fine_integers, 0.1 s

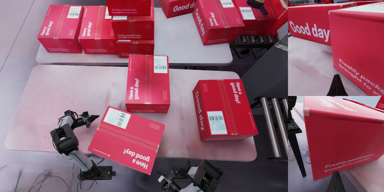R -3 -95 106, 69 69 -24, 73 -66 20, 0. L 362 314 102, 40 -89 -23, -91 -40 -5, 0. Camera -17 0 1248, 42 -1 -91, -1 -100 1
-305,-9549,10557,-19661,-10625,-16690,0,36227,31432,10202,17027,-11528,13912,0

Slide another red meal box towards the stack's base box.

83,-9788,11304,-19072,-11169,-17426,0,35374,30676,11319,16415,-10197,14319,0
